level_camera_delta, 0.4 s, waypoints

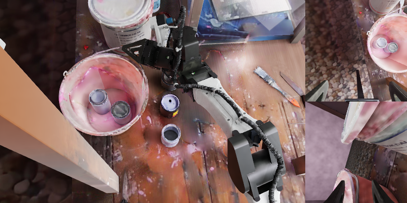R -66 700 435, -90 22 37, 34 89 30, 42. L -309 546 239, 10 89 44, 99 -2 -17, 94. Camera 863, 0 93 37, 100 0 0

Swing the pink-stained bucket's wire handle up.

R495457492521495493499
